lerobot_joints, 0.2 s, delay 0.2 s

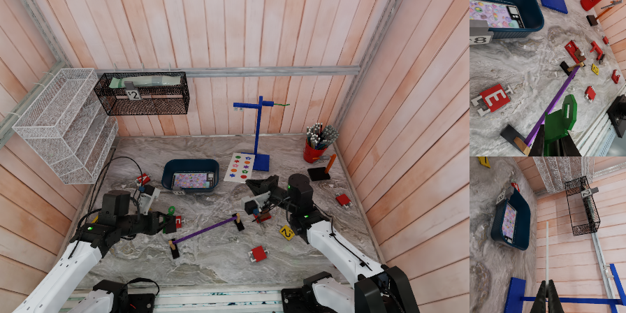R joints 17 65 32 19 -34 -81, 313 -112 237, 61 76 -20, 34 -4 94, 2. L joints -12 52 36 -32 34 -12, 227 160 165, 41 -66 -62, -36 -75 55, 14. Camera -114 -51 893, 64 -2 -77, -3 -100 0
{"right_j1.pos": 17.0, "right_j2.pos": 64.6, "right_j3.pos": 32.3, "right_j4.pos": 19.0, "right_j5.pos": -33.6, "right_j6.pos": -80.6, "right_grip.pos": 2, "left_j1.pos": -12.0, "left_j2.pos": 52.4, "left_j3.pos": 35.7, "left_j4.pos": -32.1, "left_j5.pos": 34.4, "left_j6.pos": -12.0, "left_grip.pos": 16}

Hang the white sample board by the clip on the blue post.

{"right_j1.pos": 17.0, "right_j2.pos": 64.6, "right_j3.pos": 32.3, "right_j4.pos": 19.1, "right_j5.pos": -33.6, "right_j6.pos": -80.6, "right_grip.pos": 0, "left_j1.pos": -13.8, "left_j2.pos": 51.5, "left_j3.pos": 33.1, "left_j4.pos": -22.8, "left_j5.pos": 39.1, "left_j6.pos": -3.1, "left_grip.pos": 0}
